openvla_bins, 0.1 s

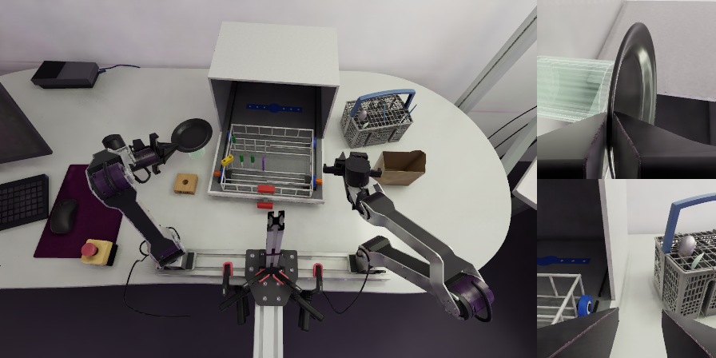R 248 -74 872, 8 -63 77, 100 8 -4, 29. L -326 -116 982, 68 -39 62, 24 -68 -69, 5. Camera 920, 1 -48 -88

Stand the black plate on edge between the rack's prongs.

128 128 128 128 128 128 87 137 125 117 127 118 136 0
